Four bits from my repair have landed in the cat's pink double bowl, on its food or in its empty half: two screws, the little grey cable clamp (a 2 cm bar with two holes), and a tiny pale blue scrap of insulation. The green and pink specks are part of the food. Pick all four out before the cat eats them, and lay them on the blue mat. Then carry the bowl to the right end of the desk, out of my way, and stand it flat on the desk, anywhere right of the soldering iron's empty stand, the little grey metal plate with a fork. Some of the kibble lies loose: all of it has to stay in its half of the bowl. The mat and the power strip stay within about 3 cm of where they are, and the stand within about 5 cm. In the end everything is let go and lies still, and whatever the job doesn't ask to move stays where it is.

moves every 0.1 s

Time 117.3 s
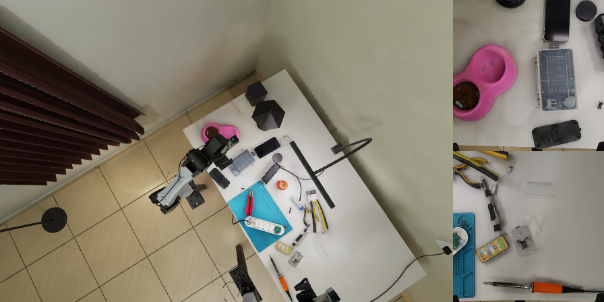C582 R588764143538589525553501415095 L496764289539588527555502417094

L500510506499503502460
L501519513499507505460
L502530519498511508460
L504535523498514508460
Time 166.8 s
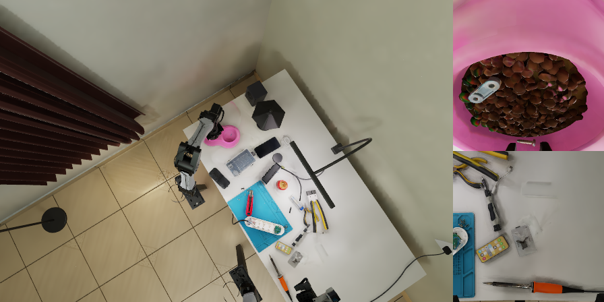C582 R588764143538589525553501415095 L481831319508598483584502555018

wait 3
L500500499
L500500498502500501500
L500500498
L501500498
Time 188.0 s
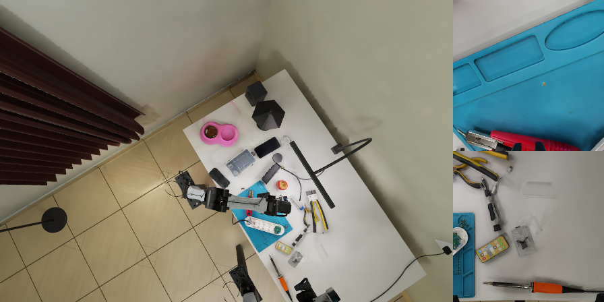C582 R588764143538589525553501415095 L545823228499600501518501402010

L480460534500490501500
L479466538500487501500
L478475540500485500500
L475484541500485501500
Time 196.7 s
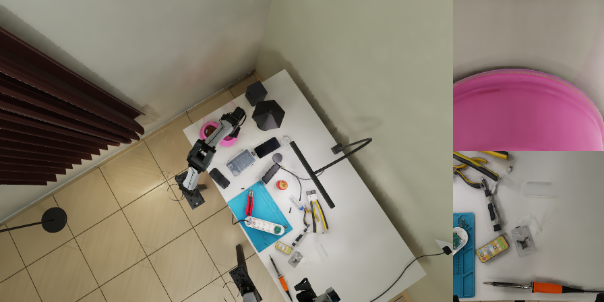C582 R588764143538589525553501415095 L501838325499600501592501462010

L498503498510500496500
L499503498509500497500
L500503500505500499500
L500504501
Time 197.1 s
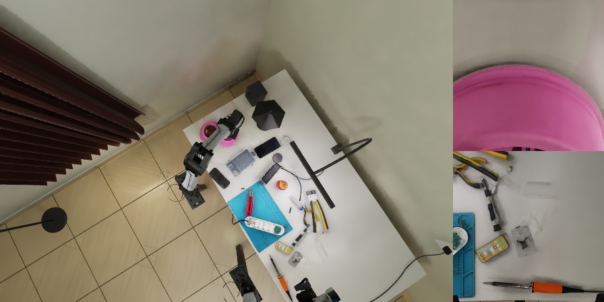C582 R588764143538589525553501415095 L501838325504600508592500462010

L499504499
L499504499
L499504499
L499504499
L499504499
L499504499
L499504499
L500504499
L499504499
L499504499
L500503499501500502495
L500503499501500502495
L501503499500500501495
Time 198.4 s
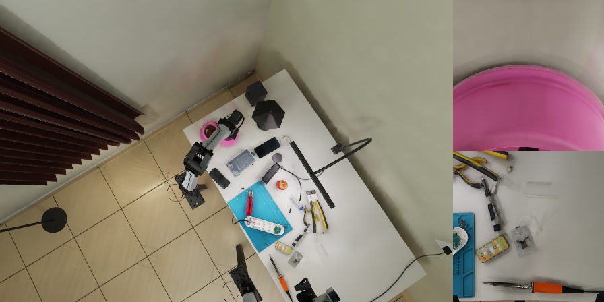C582 R588764143538589525553501415095 L500838325502600509592502462002

L502503498
L503503498
L503503498
L502503498
L502503498500499499508
L502503498
L502503498
L502503498
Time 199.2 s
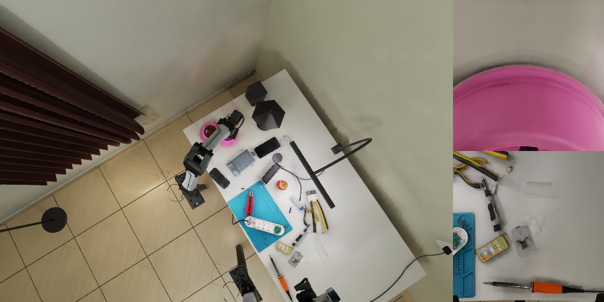C582 R588764143538589525553501415095 L500838325502600510592502462002

L502503498
L502503498
L502503498
L502503498
L501496498499500500500
L501489498498500500500
L501477498497500501500
L501465499496499501500
L503452499496500500500
L504445498496500500500
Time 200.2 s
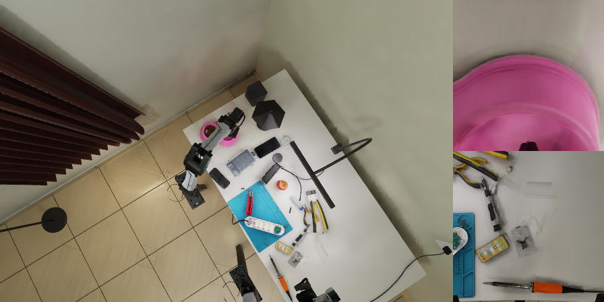C582 R588764143538589525553501415095 L500830325500600507592503462002

L504445489494500501500
L504446481493500502500
L507453470494504502500
L511459461495509502500
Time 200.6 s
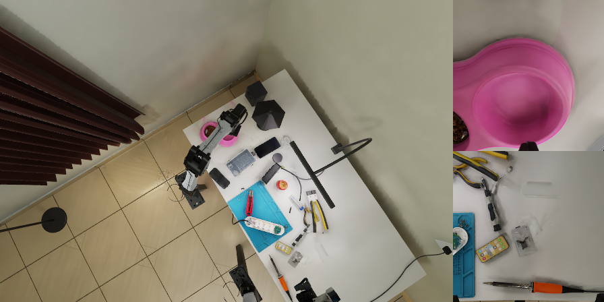C582 R588764143538589525553501415095 L502819322497600501591503459002

L516466455497512500500
L519465456500513498500
L519469457502512496500
L518476456502512497500
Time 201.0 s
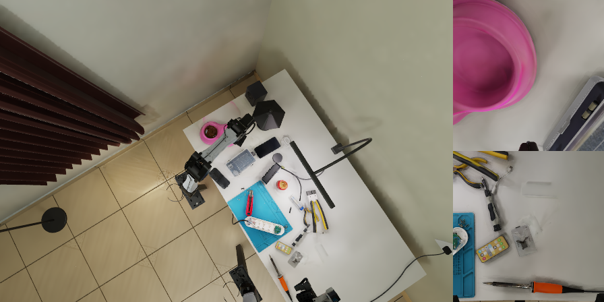C582 R588764143538589525553501415095 L508815309495600499585503447002

L518482456501512497500
L520483458501511497500
L521483460502511496500
L522482461503510495500
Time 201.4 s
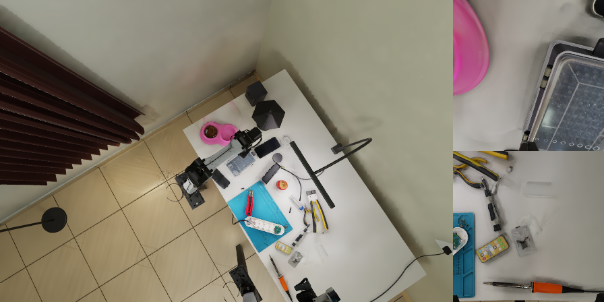C582 R588764143538589525553501415095 L513815295493600498575504434002

L522482461503509495500
L522482462502509494500
L522482462502509494500
L521483461502508494500
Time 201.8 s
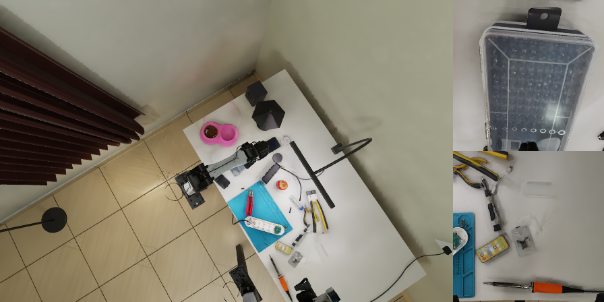C582 R588764143538589525553501415095 L520815282493600499565504424002

L522483460502509494500
L522483459501509494500
L522483460501508495500
L522483461501508495500
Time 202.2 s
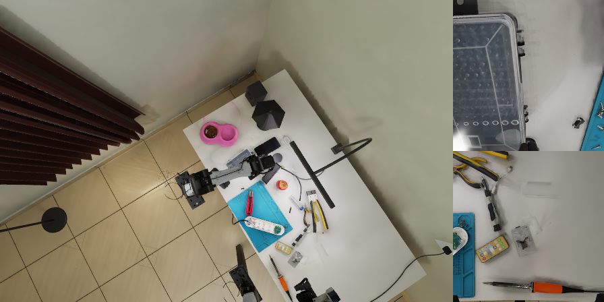C582 R588764143538589525553501415095 L526816268494600501554504416002

L523483461501508495500
L525484461500508495500
L525486461500508496500
L523489460499509497500
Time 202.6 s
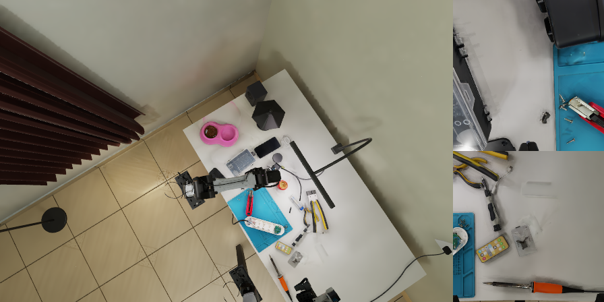C582 R588764143538589525553501415095 L533815256497600502543503410002

L522489460499509498500
L522488459499509498500
L522488459499508497500
L521489459499508497500
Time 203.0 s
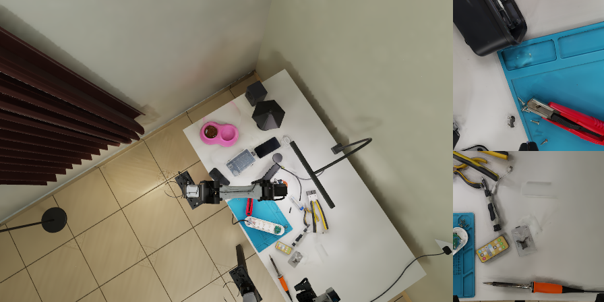C582 R588764143538589525553501415095 L539815243497600502531503405002

L519493459499508498500
L520496460499509498500
L516506465499508499500
L513513470499507498500
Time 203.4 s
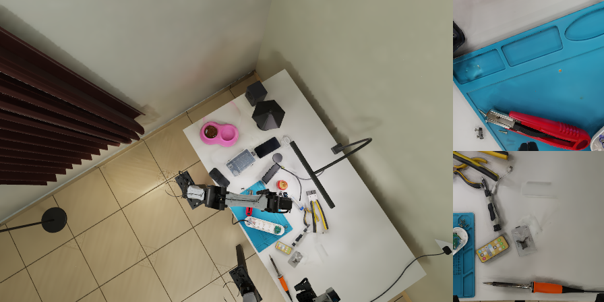C582 R588764143538589525553501415095 L544819231496600502520503402002

L509522481499504498500
L508525489499501496500
L505519494499500497500
L507517496499499496500
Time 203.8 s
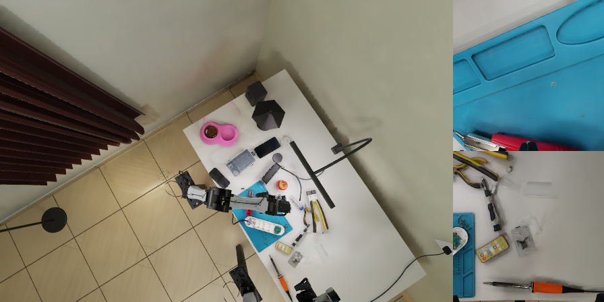C582 R588764143538589525553501415095 L544828228495600503518503402002

L510512495499499495500
L508510496499499496500
L507509496499499497500
L507507496499500497500
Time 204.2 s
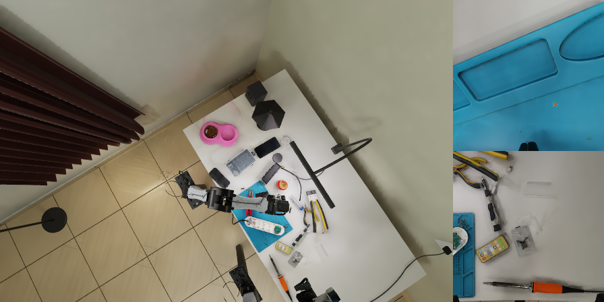C582 R588764143538589525553501415095 L544834228496600502518503402002

L506505496499500497500
L505502496499499497500
L505501496
L505501496
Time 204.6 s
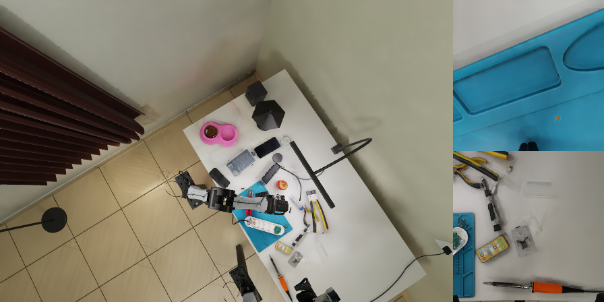C582 R588764143538589525553501415095 L545837228497600502518503402002

L505502496
L504504496
L504501496
L503499496
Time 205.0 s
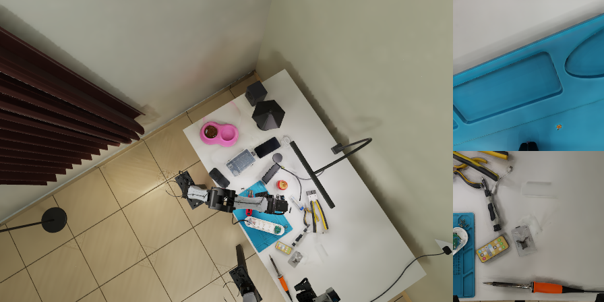C582 R588764143538589525553501415095 L545839228498600502518503402002

L502499496
L502499496
L502499496
L502499496
L502499496
L502499497
L502499497
L502499497
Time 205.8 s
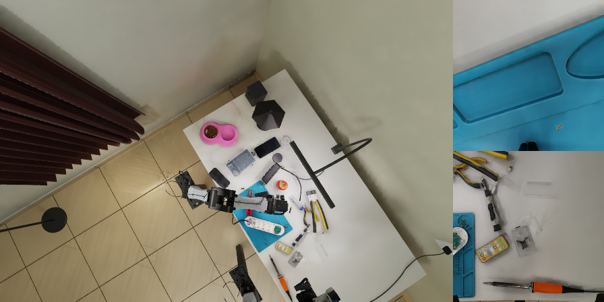C582 R588764143538589525553501415095 L545839228498600502519503402002

L502499498
L502499498
L502499498
L502499498
L502499498
L502499498
L502499498
L502499498
L502499498
L502498498499501499514
L502498498499501499508
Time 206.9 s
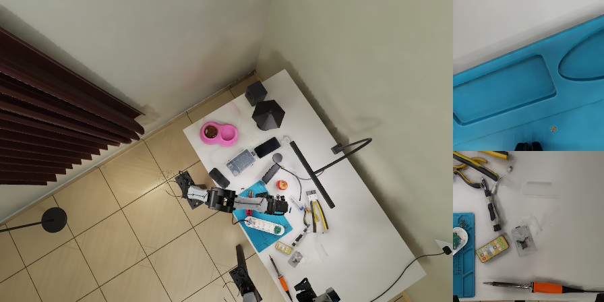C582 R588764143538589525553501415095 L546839226499600501518501402010

L500491501
L497483507
L496470509502499502500
L496458509
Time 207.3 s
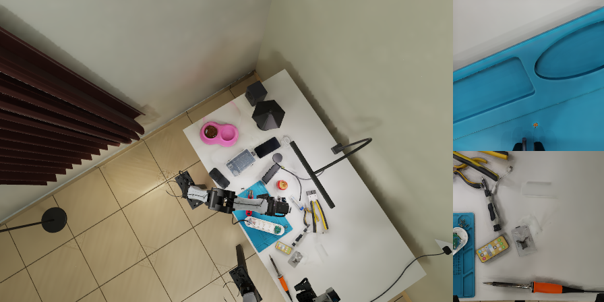C582 R588764143538589525553501415095 L547836225500600500517500402009

L493449513
L488445516502499502500
L481444523502498502500
L477444530502498501500
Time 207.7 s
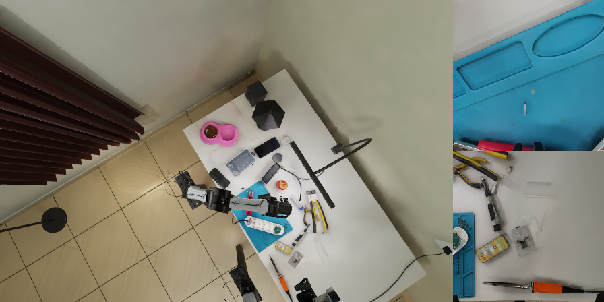C582 R588764143538589525553501415095 L546825226499600499518499402009

L471451539502496501500
L469459543502495501500
L465470545502495501500
L461481545503495503500
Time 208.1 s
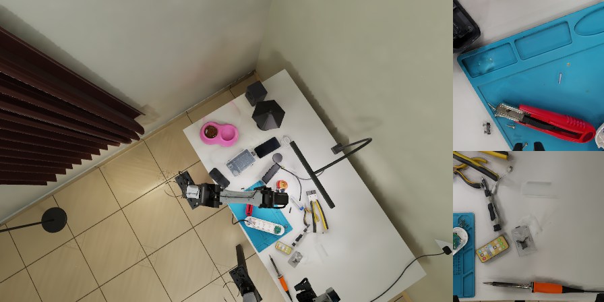C582 R588764143538589525553501415095 L540815237501600499524499403009

L461487544503496503500
L464489543502496502500
L465489544502497501500
L467488544502497499500
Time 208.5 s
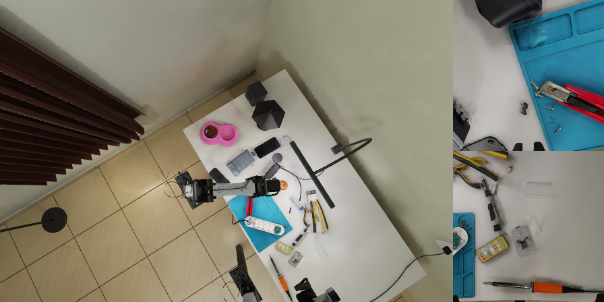C582 R588764143538589525553501415095 L530815249497600499530500405009

L468488543502497499500
L468489541503497499500
L468490541503498499500
L466491541502498500500
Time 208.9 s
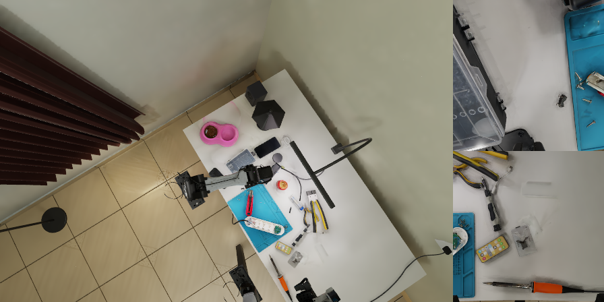C582 R588764143538589525553501415095 L523814261498600499535499406009

L466491541502498500500
L466491541503498500500
L465491539503498500500
L465491538503498500500
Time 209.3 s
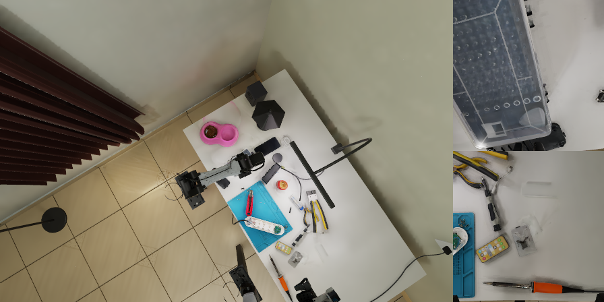C582 R588764143538589525553501415095 L515814273499600498540499409009

L464492538502498500500
L464492538502498501500
L464492537502499501500
L464492536502499501500
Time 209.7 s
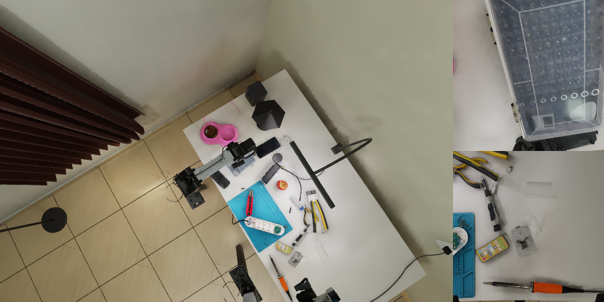C582 R588764143538589525553501415095 L506814285499600498546499411009

L464492535502499501500
L464492535502499501500
L464492535502499501500
L465492536502499501500
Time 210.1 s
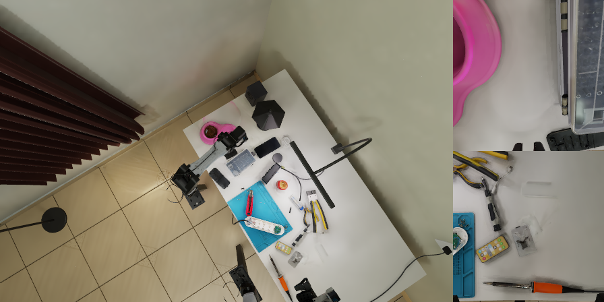C582 R588764143538589525553501415095 L497814296500600498550499413009

L467492537502498502500
L468493538502498502500
L468497537502499502500
L466499536501498502500
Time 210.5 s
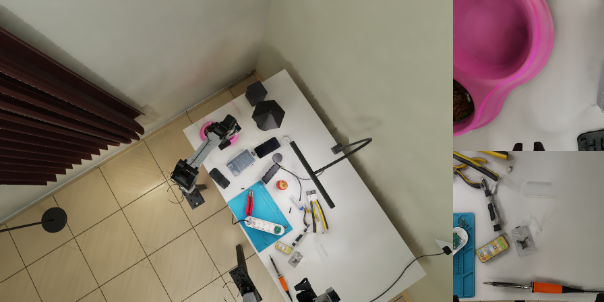C582 R588764143538589525553501415095 L489814308501600499554499416009

L467504535501498502500
L470508532501497502500
L477506522501499503500
L482509516502500502500
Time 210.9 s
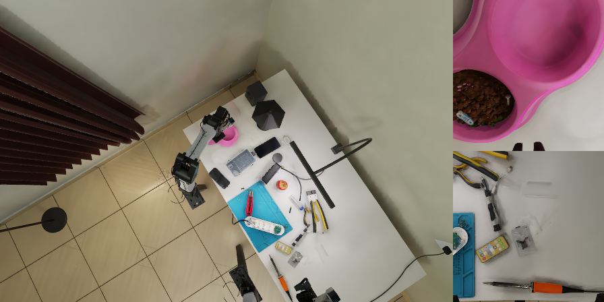C582 R588764143538589525553501415095 L482818317500600498558498418009

L485509513502501502500
L485512512
L483515509
L484515504499500503500
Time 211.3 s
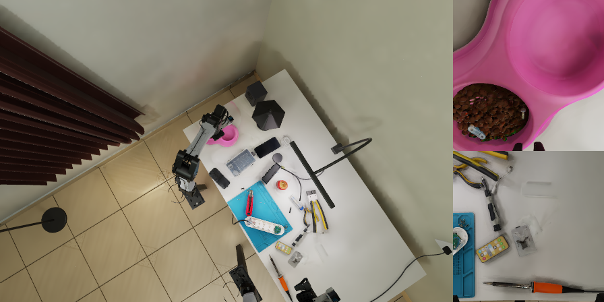C582 R588764143538589525553501415095 L481822321501600500557499418009

L486512501500500503500
L487509500
L488509499500500503500
L488508499499500503500
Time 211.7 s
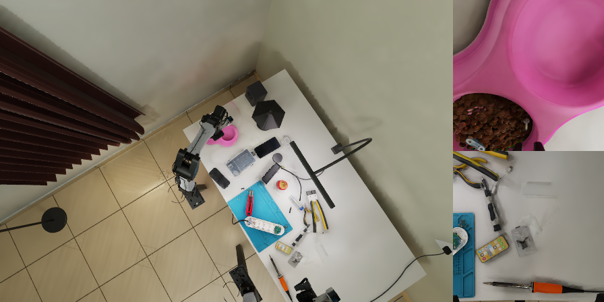C582 R588764143538589525553501415095 L481825321501600501557500418009

L487510499499500503500
L487508498499500503500
L487505498499499503500
L487501498499499503500
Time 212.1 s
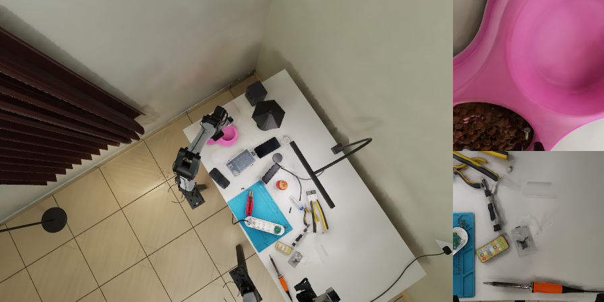C582 R588764143538589525553501415095 L481828321502600501556500417009

L487500498499499503500
L487500497498499504500
L487500497498499504500
L488500497498499503500
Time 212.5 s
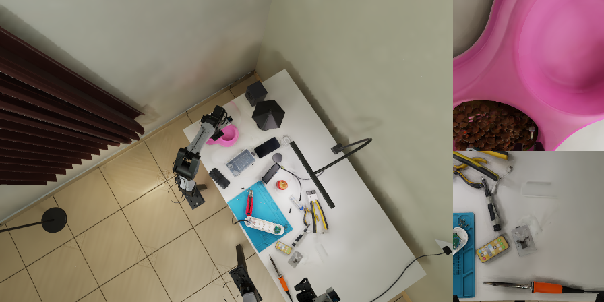C582 R588764143538589525553501415095 L480828322501600501557501418009

L492500497
L495500496
L498500496
L499500498
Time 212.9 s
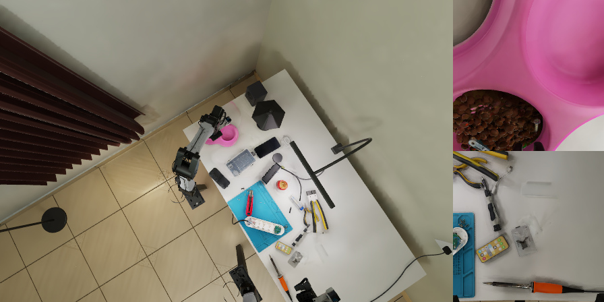C582 R588764143538589525553501415095 L478828321499600500557500418009

hold
hold
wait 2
L501502500496500497500
L501505499492501493500
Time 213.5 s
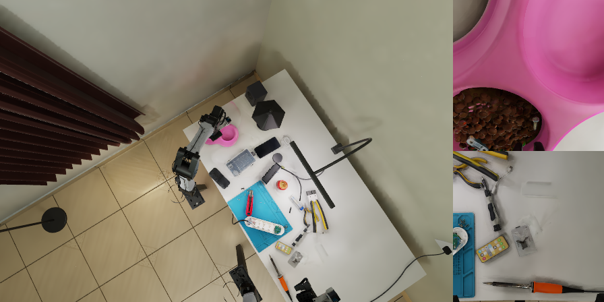C582 R588764143538589525553501415095 L477828321499600498557499418009

L501507499490500492500
L504506500491501492500
L508503499495501493500
L510501498498501495500
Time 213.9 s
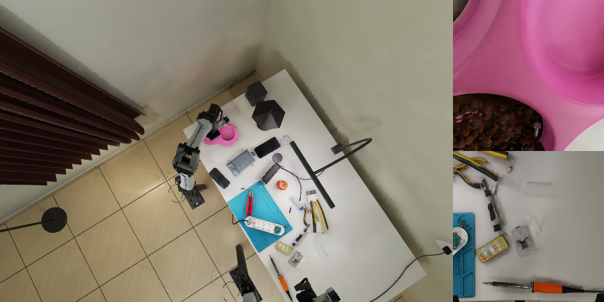C582 R588764143538589525553501415095 L476831320503599490557489419009

L510500498499501496500
L510500497499501497500
L509500498499500497500
L508500498
